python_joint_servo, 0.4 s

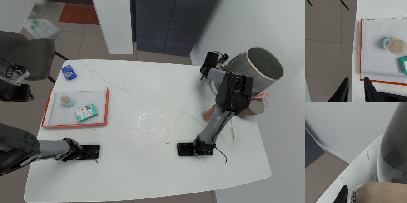R joints -10 123 79 5 38 29, 513 -507 71, 48 -71 -51, -84 -54 -4, 28. L joints 39 85 80 -72 1 36, 231 498 173, 15 13 -98, 5 -99 -12, 26. Camera -7 2 732, 37 -10 -92, -3 -99 10
right.servo_j([-0.182, 2.152, 1.377, 0.093, 0.664, 0.510])
right.gripper.move(0.028)
left.servo_j([0.673, 1.492, 1.390, -1.263, 0.009, 0.633])
left.gripper.move(0.026)

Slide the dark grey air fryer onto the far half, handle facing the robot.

right.servo_j([-0.182, 2.152, 1.381, 0.086, 0.666, 0.515])
right.gripper.move(0.011)
